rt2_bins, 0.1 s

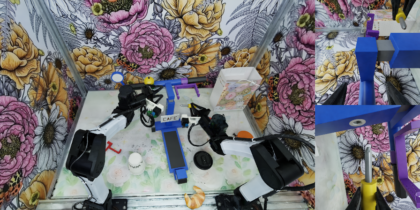R 420 -129 207, 91 42 0, 7 -16 99, 20. L 448 39 291, 46 -89 1, 1 0 -100, 62. Camera -109 72 860, 64 -2 -77, -3 -100 0

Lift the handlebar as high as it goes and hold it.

0 130 130 129 118 123 134 236 128 128 128 128 128 128 86
